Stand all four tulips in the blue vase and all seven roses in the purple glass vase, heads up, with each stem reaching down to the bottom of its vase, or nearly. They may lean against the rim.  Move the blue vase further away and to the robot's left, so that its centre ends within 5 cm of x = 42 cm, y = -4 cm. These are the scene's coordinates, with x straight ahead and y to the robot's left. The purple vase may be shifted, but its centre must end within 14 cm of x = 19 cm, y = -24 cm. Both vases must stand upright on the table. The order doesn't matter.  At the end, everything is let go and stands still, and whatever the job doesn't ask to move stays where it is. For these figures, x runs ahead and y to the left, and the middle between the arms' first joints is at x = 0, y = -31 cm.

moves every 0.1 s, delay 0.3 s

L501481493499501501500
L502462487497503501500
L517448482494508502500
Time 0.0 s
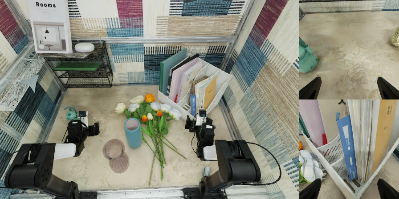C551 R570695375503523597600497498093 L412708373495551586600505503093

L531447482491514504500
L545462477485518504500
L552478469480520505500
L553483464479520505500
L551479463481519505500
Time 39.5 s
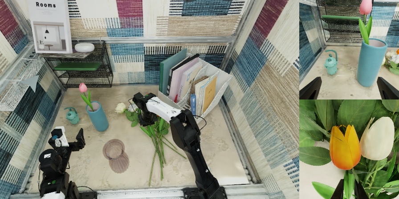C551 R500714370502600504596497528020 L407674343494510599600501506092

R495499506504499503500
R495496506504499503500
R496494506504499503500
R496493504503499502500
R497493504503499502500
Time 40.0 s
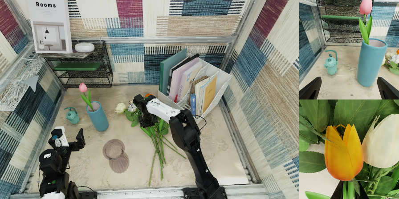C551 R501717370501600504596497528020 L407674343494510599600501506092

R497492504503499502500
R497492504503499502500
R497493503502499502500
R498493503
R498493502
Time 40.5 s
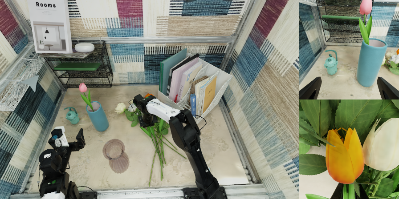C551 R500718370501600505596498528020 L407674343494510599600501506092

R498493502
R499495501
R499498501
hold
hold
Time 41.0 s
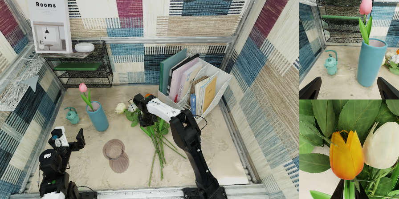C551 R500716371500600506596499529020 L407674343494510599600501506092

hold
R500500501500500500495
R500500501500500500495
R500500501500500500494
R499500501500500500494
R499500500500500500495
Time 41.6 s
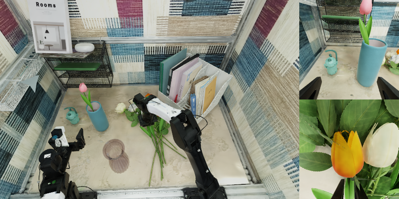C551 R500716371499600506596499529016 L407674343494510599600501506092

R499500500500500500495
R500501499500500500495
R500501500500500500495
hold
hold
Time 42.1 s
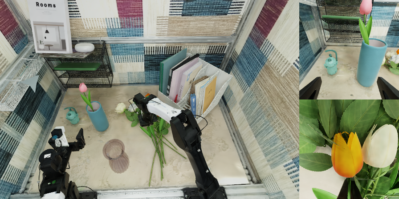C551 R500715371499600507596499529005 L407674343494510599600501506092

hold
R500501499500500500507
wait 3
R500478499
R500454499
R499431500504499502500
R500421498506497504500
R499423491509495507500
R496426489512494509500
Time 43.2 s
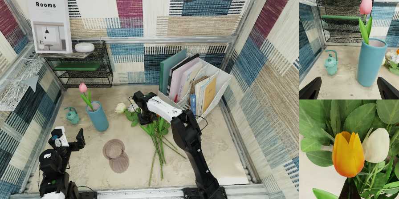C551 R498703374495599511596501529004 L407674343494510599600501506092

R489432488515492511500
R481436488517491513500
R475441490518491514500
R472444493519491514500
R471445495520491515500
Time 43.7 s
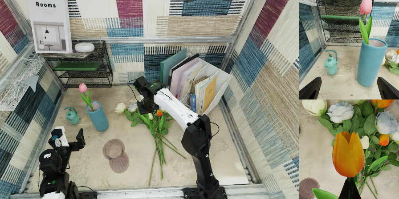C551 R496676371482595527593508535004 L407674343494510599600501506092

R470444496521491516500
R470443496521492516500
R469440497522492517500
R469440497523492518500
R469440497523492518500
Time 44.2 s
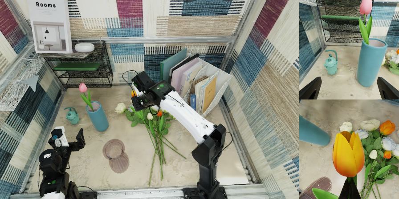C551 R487654367461581545586515548004 L407674343494510599600501506092

R469439497524493518500
R467436497524493519500
R468436497525493519500
R469436498525494519500
R470435498525495519500
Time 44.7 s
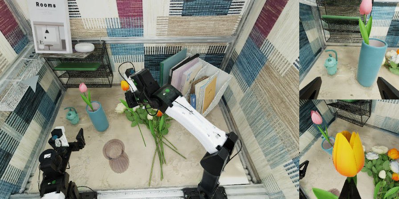C551 R475632363439555557576519563004 L407674343494510599600501506092

R471434497526495520500
R471433496526496520500
R472432496527496521500
R473433496527496521500
R473436497527496522500
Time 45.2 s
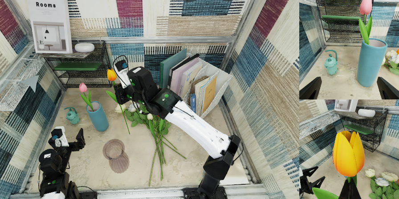C551 R465616360426529561567516573004 L407674343494510599600501506092

R473445499526497521500
R471454500526497520500
R467477508522497516500
R465496514518498513500
R472505512512498508500
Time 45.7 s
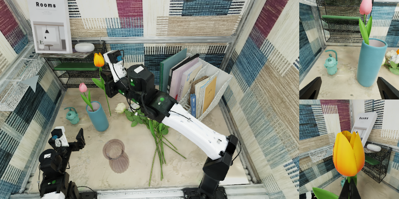C551 R456594358420493560559509580004 L407674343494510599600501506092

R475511513508499505500
R479509511506499504500
R481507511505499504500
R481508511504499503500
R483505509503500503500
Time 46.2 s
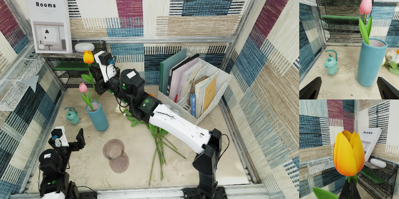C551 R446596363420478556557503582004 L407674343494510599600501506092

R487501507503500504500
R489499506503500504500
R490499507503500504500
R489501507503500503500
R488504507502500503500
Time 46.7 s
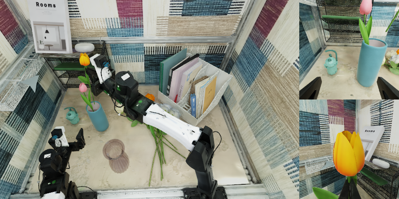C551 R442599365420478556557502582004 L407674343494510599600501506092

R489504506502500502500
R492502505502500502500
R494500504502500502500
R495498503502500503500
R494498502502500503500
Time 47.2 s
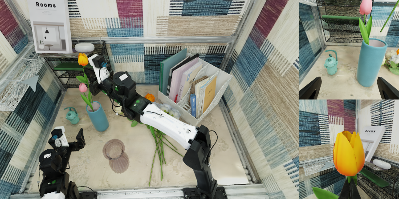C551 R440601366420478556557502582004 L407674343494510599600501506092

R494498502502500503500
R495500503
R497501503
hold
hold
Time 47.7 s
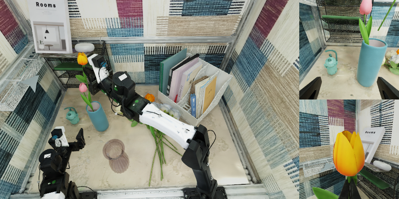C551 R439600367420475555557502582004 L407674343494510599600501506092

R501498499
hold
hold
hold
hold
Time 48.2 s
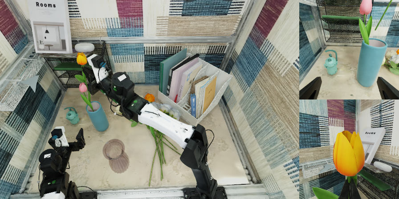C551 R439600367421474555556502582004 L407674343494510599600501506092

R497516501500500496500
R493531502499500493500
R492538503499500491500
R490545503498500489500
R489544502498500490500
R489543502498500490500
R485546503497500489500
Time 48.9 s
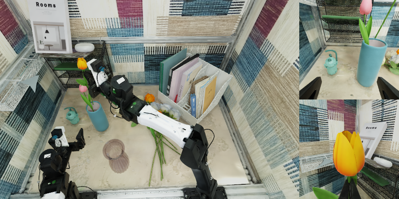C551 R437609368419480556557499582004 L407674343494510599600501506092

R480550504497501489500
R481547503497500489500
R479551502496500489500
R480551503496501489500
R483544502497501491500
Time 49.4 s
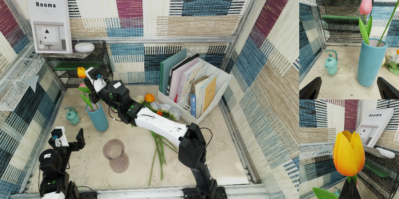C551 R433622370418489556557495582004 L407674343494510599600501506092

R483547502497501490500
R484546502497501491500
R485544502497501492500
R488535501498501494500
R490531500498501494500
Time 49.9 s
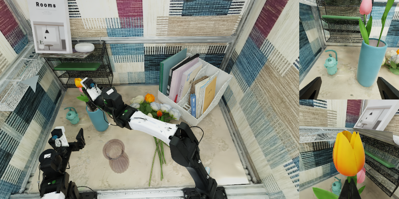C551 R427637371418499557556491582004 L407674343494510599600501506092

R492525499499501495500
R492523499499501496500
R492523499498501496500
R492522500498500497500
R493518500499500497500
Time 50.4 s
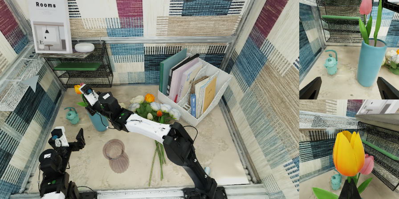C551 R424647371418505557557489582004 L407674343494510599600501506092

R494515499
R495513499
R494511499499500498500
R494511498
R495510498
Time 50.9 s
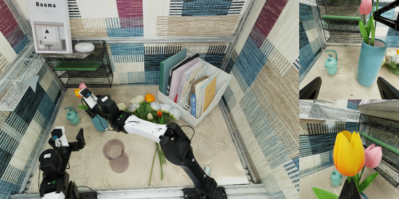C551 R422653372418509557556488582004 L407674343494510599600501506092

R496508498
R497506498
R497505498
R497505498
R497505498
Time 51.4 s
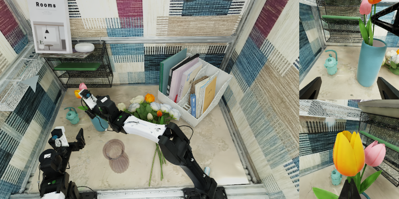C551 R422655372419509557556488582004 L407674343494510599600501506092

R497505498
R498504499
R499502500
hold
hold
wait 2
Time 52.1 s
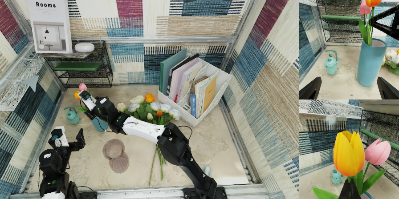C551 R421656371419510557556488582004 L407674343494510599600501506092

hold
hold
hold
hold
R500500500500500500514
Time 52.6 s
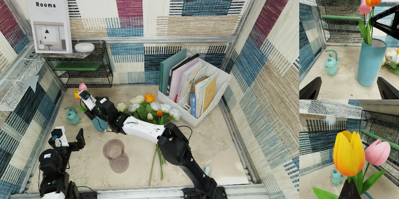C551 R421656371419510557556488582004 L407674343494510599600501506092

R500500500500500500513
R500500500500500500508
hold
hold
hold
hold
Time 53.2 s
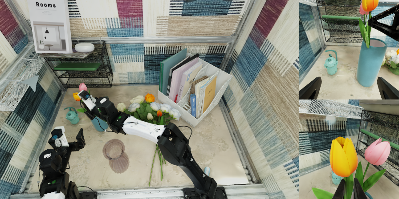C551 R421656371419510557556488582017 L407674343494510599600501506092

hold
R512500491
R525500483
R536498474
R531478477503500504500
R531458477505501509500
R534455475505501510500
R539466472503501507500
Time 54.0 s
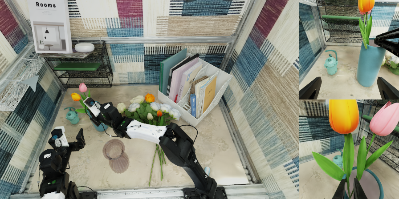C551 R429667366420521556555487583017 L407674343494510599600501506092

R535475480496504502500
R530481489489506498500
R530493498483509494500
R534506503479510490500
R538512508477512488500
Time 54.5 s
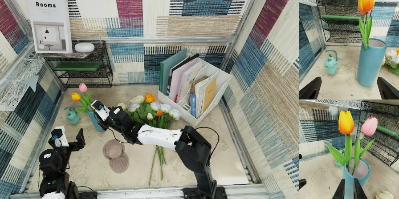C551 R439659359421518558557489581017 L407674343494510599600501506092

R543514510477513488500
R547515512477514488500
R549516511477514488500
R549516509477514488500
R549517508477514488500
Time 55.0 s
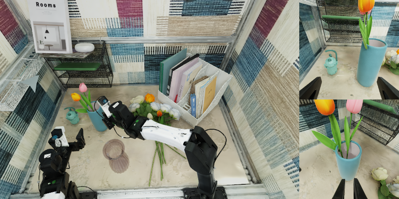C551 R451667363435548559567500574017 L407674343494510599600501506092

R548521507476514488500
R548528506475513487500
R535527501480509490500
R535533499479509489500
R536534498478510488500
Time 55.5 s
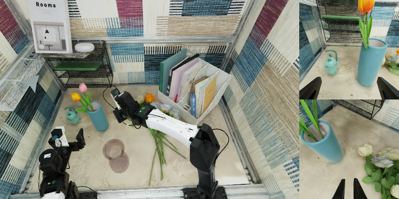C551 R467670370454569556580505560017 L407674343494510599600501506092

R528524498483508491500
R533524500482509491500
R538526499480511490500
R530521499483509492500
R535525498482510491500
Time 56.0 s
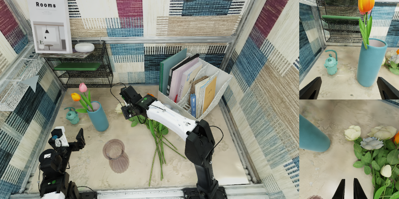C551 R477678371467583546586505551017 L407674343494510599600501506092

R538527496480511490500
R531521496483509492500
R534522497482510491500
R534521494482509491500
R532520494482509492500
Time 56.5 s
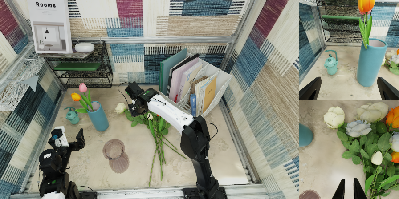C551 R487685376481592534592505539017 L407674343494510599600501506092

R526516491486507493500
R523514489487506494500
R520512489488506495500
R518511492489506496500
R518511493489506496500
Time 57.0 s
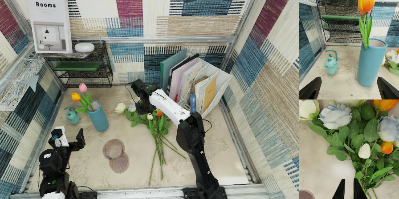C551 R497691377492597522595501530017 L407674343494510599600501506092

R518510493490505496500
R517509492491505496500
R515508491491504496500
R515508491491505496500
R513507492491504497500
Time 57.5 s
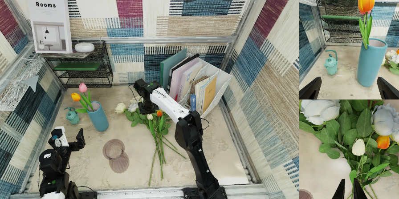C551 R500694378496599515597500526017 L407674343494510599600501506092

R512506491492504497500
R510505491493503498500
R508504490494502498500
R507503491495502499500
R507503491495502499500
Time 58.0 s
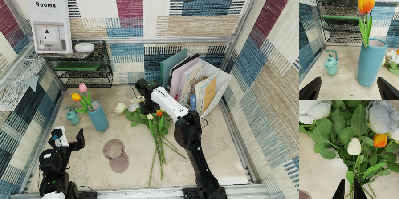C551 R502695379498599512597499524017 L407674343494510599600501506092

R507503491495502499500
R507503491495502498500
R505503493496502498500
R504503494497501499500
R502502497
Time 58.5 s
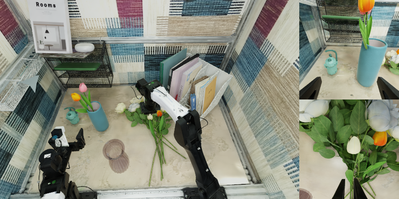C551 R503695378498600510597499523017 L407674343494510599600501506092

R501502499
hold
R499498501
R499498501
R499498501
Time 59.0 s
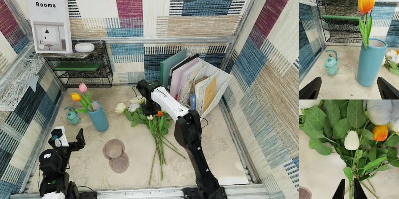C551 R504697376500600507598499522017 L407674343494510599600501506092

R499499501
R499498501
R499498501
R499499501
hold
R499499501
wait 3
R500514501
R501528501
R502536500
R500522504503500501500
R498513508505500503500
R496509510506500503500
R498511506504500503500
R499508505504500502500
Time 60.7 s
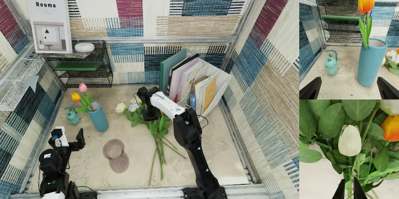C551 R505709374502600503598497522017 L407674343494510599600501506092

R499506504503500502500
R499504505503500502500
R500503504503500502500
R501505502
R501505502
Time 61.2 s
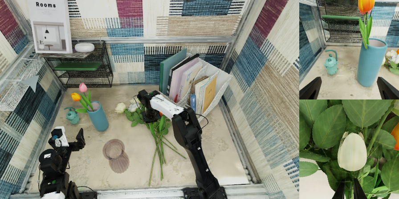C551 R505715375501600505598498522017 L407674343494510599600501506092

R501503502
R501500502
R502499501
R502498501
R502498501
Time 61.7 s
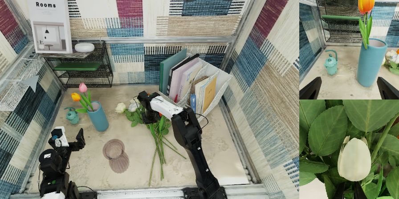C551 R505718375500600506598499522017 L407674343494510599600501506092

R503497501
R503497501
R502497500
R502496500
R501495501
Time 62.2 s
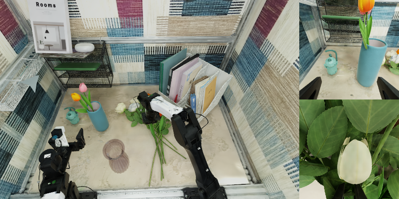C551 R505718376500600506598499521017 L407674343494510599600501506092

R501495501
R501496501
R501497501
hold
hold
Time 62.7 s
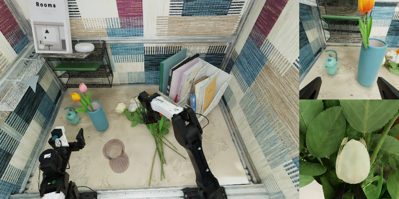C551 R505717376499600507598500521017 L407674343494510599600501506092

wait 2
R499501500500499500495
R499501500500499500495
R499501500500499500495
R500501500500500500495
R500501499500500500495
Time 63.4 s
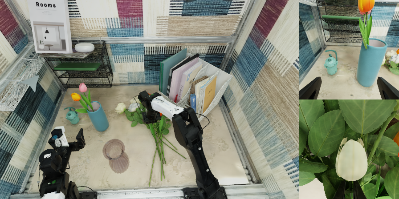C551 R505717376499600507598499521012 L407674343494510599600501506092

R499501499499500500495
hold
hold
hold
hold
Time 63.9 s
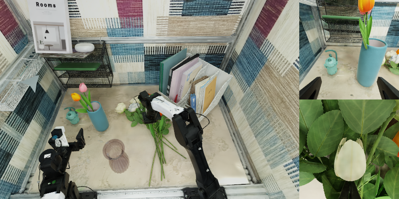C551 R505717376499600507598499522004 L407674343494510599600501506092

R499501500500500500507
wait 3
R499478500
R499455500
R499436501503499502500
R500430498505498503500
R498434492508496506500
R492434492512494509500
R481434493516492513500
R473436494518490514500
